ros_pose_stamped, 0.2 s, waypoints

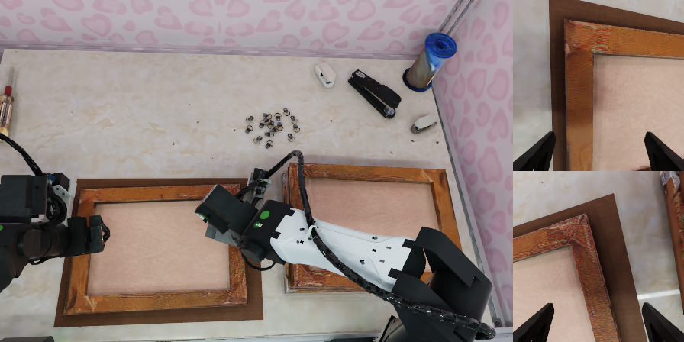R 254 -39 61, 40 6 -91, -23 -96 -16, 89. L 235 265 63, 31 -22 -92, 4 -97 25, 89. Camera -8 11 863, 43 -10 -90, -4 -100 9
right_pose: {position: {x: 0.2538, y: -0.0386, z: 0.0609}, orientation: {x: -0.970, y: 0.131, z: -0.199, w: 0.056}}
right_gripper: {position: 0.0891}
left_pose: {position: {x: 0.2351, y: 0.2653, z: 0.0635}, orientation: {x: 0.980, y: 0.041, z: 0.154, w: 0.120}}
left_gripper: {position: 0.0894}

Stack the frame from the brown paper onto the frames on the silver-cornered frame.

right_pose: {position: {x: 0.2605, y: -0.0264, z: 0.0728}, orientation: {x: -0.962, y: 0.135, z: -0.220, w: 0.086}}
right_gripper: {position: 0.0900}
left_pose: {position: {x: 0.2399, y: 0.2701, z: 0.0674}, orientation: {x: 0.978, y: 0.036, z: 0.176, w: 0.109}}
left_gripper: {position: 0.0905}
